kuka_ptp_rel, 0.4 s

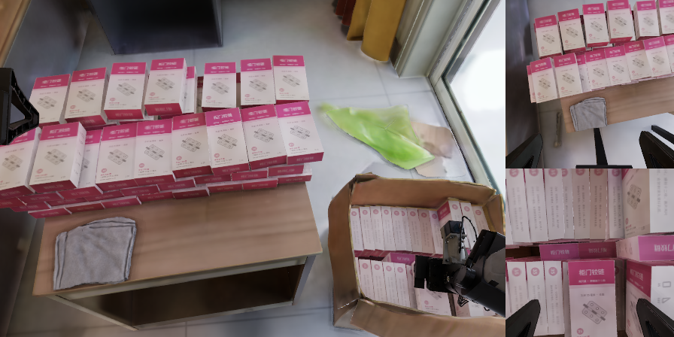R joints -29 153 43 42 -8 -23, 294 -385 -220, 40 -6 -91, -8 -100 3, 92. L joints 14 77 99 -84 6 12, 274 299 326, 48 1 -88, 1 -100 -1, 92. Camera 52 -5 609, 51 6 -86, 6 -100 -3

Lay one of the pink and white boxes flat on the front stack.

R: PTP_REL {A1 -2.86, A2 2.51, A3 0.14, A4 5.57, A5 -3.13, A6 -1.94}
